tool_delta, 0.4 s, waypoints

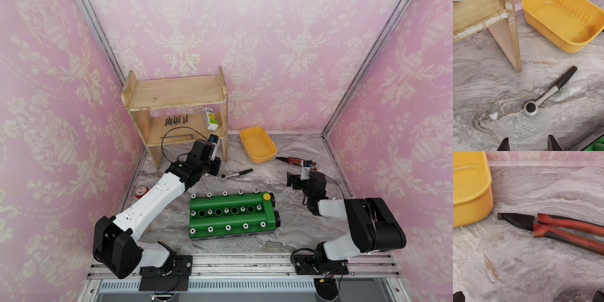R 353 797 503, -3 44 90, 100 2 3, 95. L -53 639 471, 28 66 70, 93 0 -38, 30. Camera 885, 0 77 63, 100 0 0

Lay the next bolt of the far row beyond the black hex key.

R500500500 L430616521472456536501
